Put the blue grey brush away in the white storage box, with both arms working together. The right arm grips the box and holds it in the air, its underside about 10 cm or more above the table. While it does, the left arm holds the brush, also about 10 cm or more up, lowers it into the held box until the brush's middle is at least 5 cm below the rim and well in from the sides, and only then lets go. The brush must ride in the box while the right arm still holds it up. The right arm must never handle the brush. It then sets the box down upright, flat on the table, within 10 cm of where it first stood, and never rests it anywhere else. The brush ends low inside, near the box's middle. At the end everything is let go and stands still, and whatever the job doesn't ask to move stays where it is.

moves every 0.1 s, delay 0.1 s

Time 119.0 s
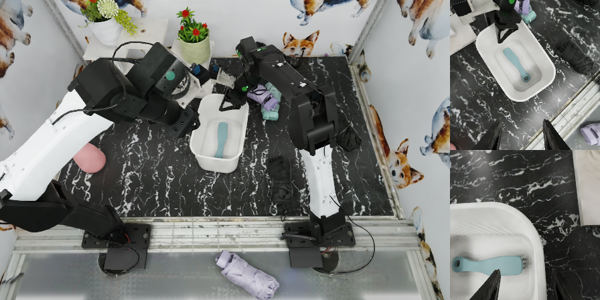C562 R495681393439579496516517597053 L478632341535586537571501430042

R526451499
R535455494
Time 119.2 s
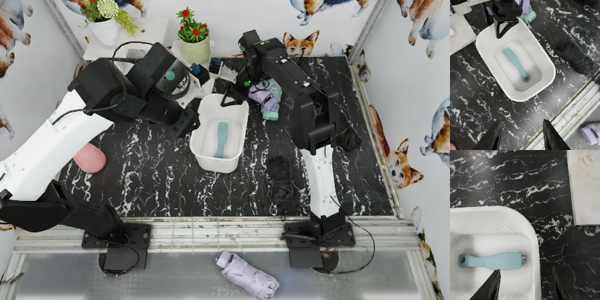C562 R498674395438579498516515598053 L478632341535586537571501430042

R534465490
R527466489
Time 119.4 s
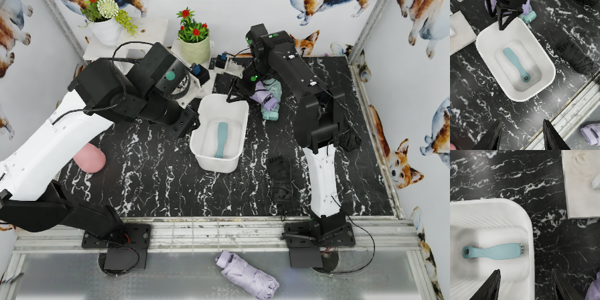C562 R505672395440580497518518597053 L478632341535586537571501430042

R513468490503498502500
R503471492504497502500
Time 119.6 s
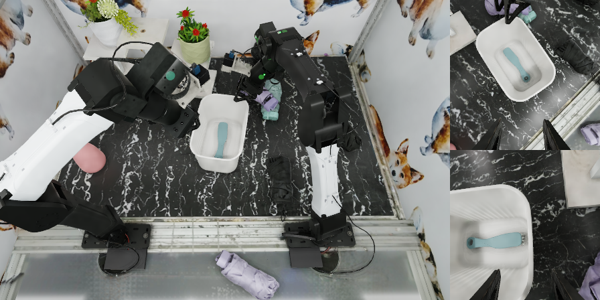C562 R508671394440580496518519597053 L478632341535586537571501430042

R498475494504498502500
R497477496504498503500
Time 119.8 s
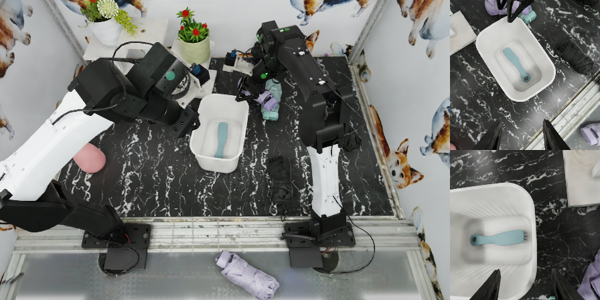C562 R508669393440580496517518597053 L478632341535586537571501430042

R498481496504499502500
R497482497504499502500
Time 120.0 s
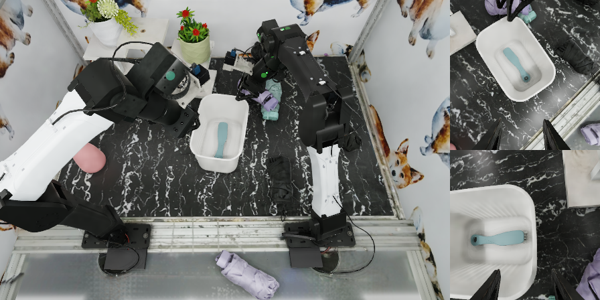C562 R508669393440580495517518597053 L478632341535586537571501430042

R498482498504499502500
R498485499504499502500
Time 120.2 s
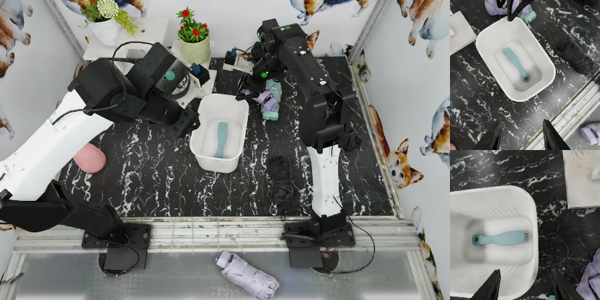C562 R508666392439579496516517597053 L478632341535586537571501430042

R499491500
R499498500
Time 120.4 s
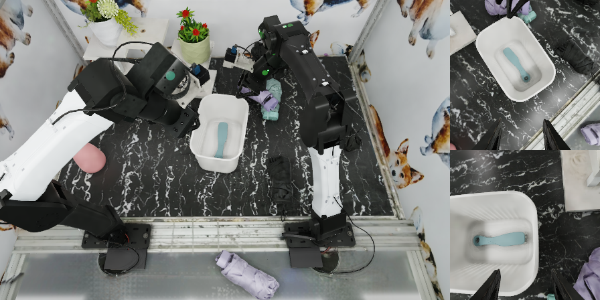C562 R508663392438579498516515598053 L478632341535586537571501430042

R500502501
R500504501
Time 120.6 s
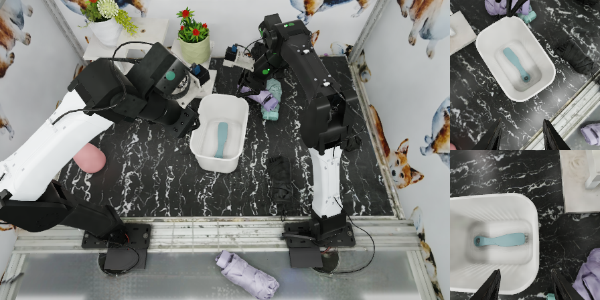C562 R508663392438579498516514598053 L478632341535586537571501430042

R500504501
R500504501
R500504501
R500504501
R500504501
R500504501
R500504501
R500504500
R500504500
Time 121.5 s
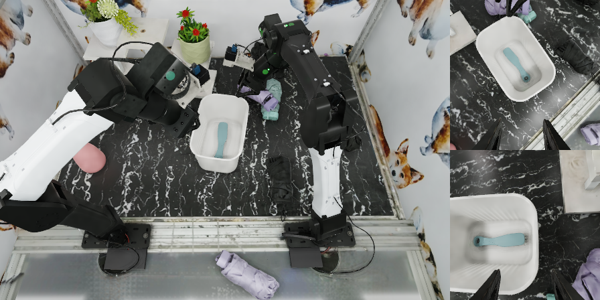C562 R508663392438579499516514598053 L478632341535586537571501430042

R500504500
R500502500
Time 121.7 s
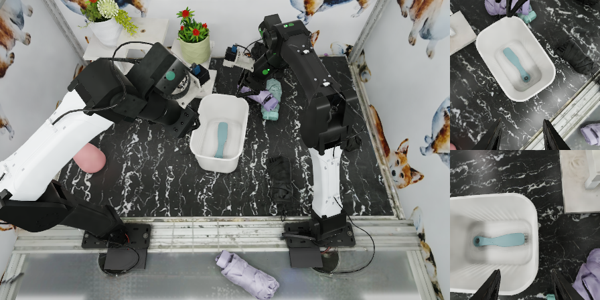C562 R508663392438579498516514598053 L478632341535586537571501430042

hold
hold
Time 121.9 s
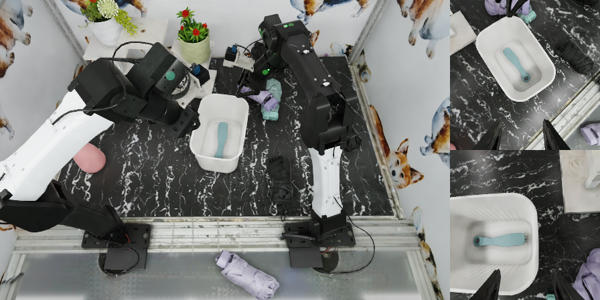C562 R508663392438579498516514598053 L478632341535586537571501430042

hold
hold
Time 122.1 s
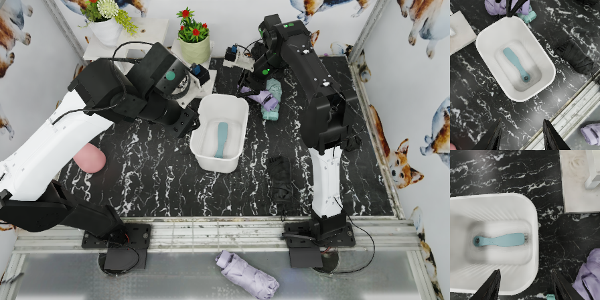C562 R508663392438579498516514598053 L478632341535586537571501430042

hold
hold
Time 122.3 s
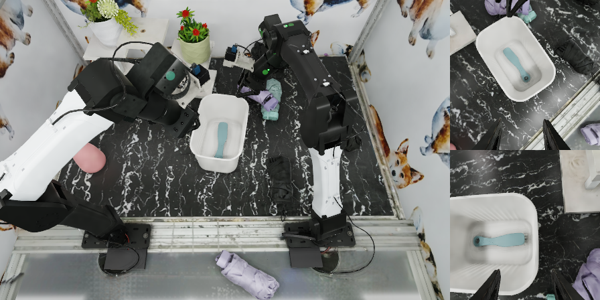C562 R508663392438579498516514598053 L478632341535586537571501430042

hold
hold
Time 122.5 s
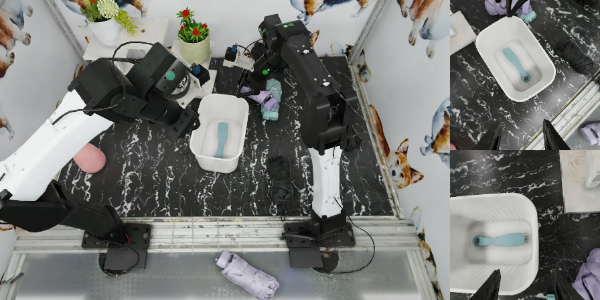C562 R508663392438579498516514598053 L478632341535586537571501430042

hold
hold
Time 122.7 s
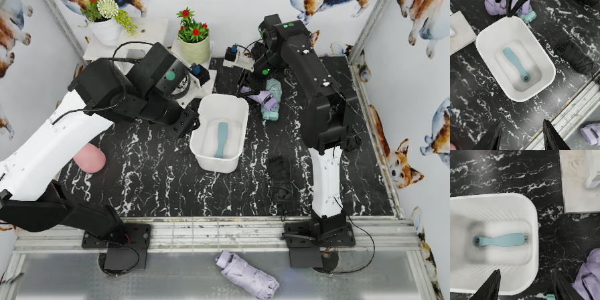C562 R508663392438579498516514598053 L478632341535586537571501430042

hold
hold
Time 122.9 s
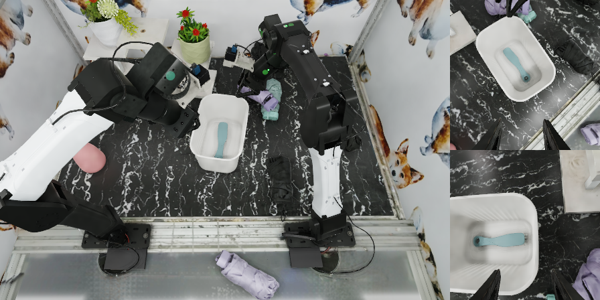C562 R508664392438579498516514598053 L478632341535586537571501430042

done
